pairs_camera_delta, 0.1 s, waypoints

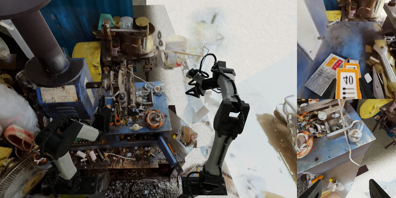R 226 -60 984, -72 15 68, 35 -76 54, 67. L -252 65 1035, -16 -46 87, 99 -11 12, 31. Camera 933, 2 -57 -82

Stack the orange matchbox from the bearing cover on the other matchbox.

R: position x=+0 y=+0 z=+0 rotation rx=+0.0 ry=+0.3 rz=-0.1 grip=+1 | L: position x=+5 y=-6 z=+6 rotation rx=-0.2 ry=+2.1 rz=+1.7 grip=-5
